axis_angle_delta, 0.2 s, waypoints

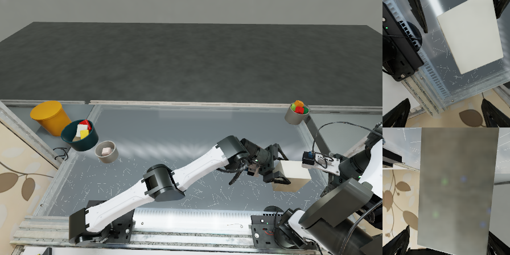R -192 335 128, 28 88 -39, -96 27 -7, 93. L -125 422 178, -9 -7 -99, -90 44 5, 94. Camera 119 3 715, -65 -2 -76, -3 100 0

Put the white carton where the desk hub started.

right position: -1.6 -3.0 5.0; rotation: -0.73 0.25 0.64 6.3; gripper: 9.5
left position: -2.2 -1.5 0.0; rotation: -0.14 0.01 0.99 7.2; gripper: 9.5
